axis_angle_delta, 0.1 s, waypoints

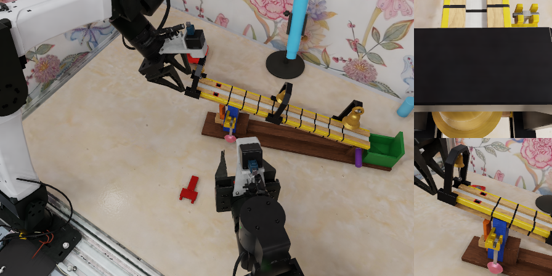R 277 -20 193, 77 62 -13, 63 -78 1, 52. L 403 193 162, 20 -56 -81, -95 -32 -1, 52. Camera -7 -140 714, 46 30 -83, 54 -84 -1

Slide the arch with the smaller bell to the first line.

right position: -0.1 0.0 0.0; rotation: -0.73 0.13 -0.67 0.3; gripper: 5.3
left position: 0.5 -1.1 -0.2; rotation: 0.74 0.56 0.38 1.0; gripper: 5.4
